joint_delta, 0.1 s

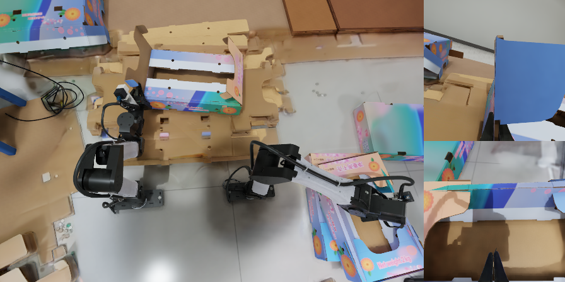R joints -115 81 66 -36 -22 -22, -100 -598 205, 9 -69 -72, -99 -11 -2, 0. L joints -7 86 21 73 -1 -17, 398 186 228, 99 -10 14, -14 -94 30, 3. Camera -151 -29 1017, 36 -6 -93, -8 -100 3

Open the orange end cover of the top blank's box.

R561454464519542555500 L500500500500500500497
